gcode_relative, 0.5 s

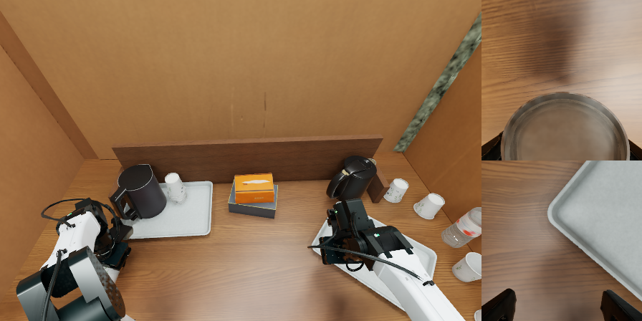R 220 -227 152, 32 0 -95, 1 -100 1, 54. L 223 432 95, -8 15 -99, -20 -97 -14, 59. Camera -43 31 820, 69 0 -73, -2 -100 -2

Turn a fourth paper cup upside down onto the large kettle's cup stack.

T1 G91 G1 X0.0 Y0.0 Z0.0 A0.0 B0.0 C0.0 S54.0
T2 G91 G1 X49.0 Y-26.6 Z29.0 A2.8 B-19.1 C4.4 S48.6
